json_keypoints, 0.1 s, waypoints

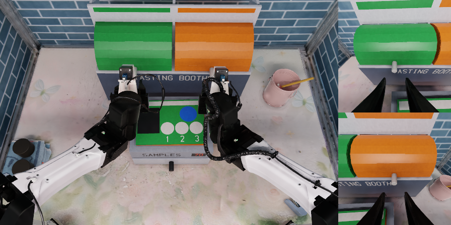R 423 -128 215, 95 -1 -30, -1 -100 2, 40. L 427 110 218, 96 -1 -29, -1 -100 -1, 40. Camera 2 -4 867, 45 1 -89, 1 -100 -1
{"right": {"points": [308.3, -126.3, 251.0, 423.1, -97.8, 214.7, 422.6, -157.9, 215.7]}, "left": {"points": [311.6, 111.0, 252.1, 426.1, 79.4, 217.5, 426.9, 139.8, 217.8]}}

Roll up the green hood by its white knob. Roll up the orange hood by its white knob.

{"right": {"points": [341.3, -124.7, 241.7, 456.9, -95.0, 209.6, 456.8, -154.6, 209.5]}, "left": {"points": [343.7, 112.2, 242.1, 458.0, 79.5, 207.9, 459.4, 139.8, 208.1]}}
